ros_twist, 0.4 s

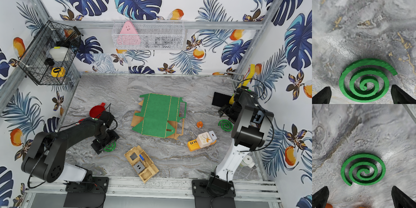R 348 -437 50, -2 0 -100, -76 -65 1, 92. L 199 242 18, -1 0 -100, 71 -70 -1, 89. Camera -116 -43 903, 56 3 -83, 3 -100 -1

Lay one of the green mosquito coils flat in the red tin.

right_twist: {linear: {x: 0.000, y: 0.000, z: 0.000}, angular: {x: 0.00, y: 0.00, z: 0.00}}
right_gripper: {position: 0.092}
left_twist: {linear: {x: 0.000, y: -0.001, z: 0.001}, angular: {x: 0.00, y: 0.00, z: 0.00}}
left_gripper: {position: 0.090}
